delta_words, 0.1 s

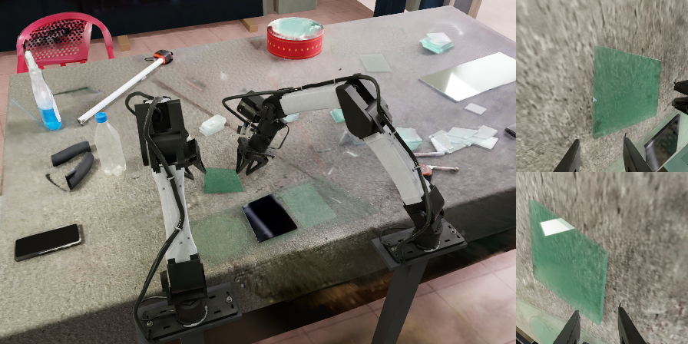R -40 853 1012, -45 88 -14, 82 46 35, 31. L -171 839 982, 46 88 12, 88 -47 11, 34. Camera 891, 0 65 76, 100 0 0

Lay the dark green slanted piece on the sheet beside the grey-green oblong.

R left 8 down 9 away 2 cw 3 tipright 1 close 1 L right 10 down 22 away 6 cw 3 close 1
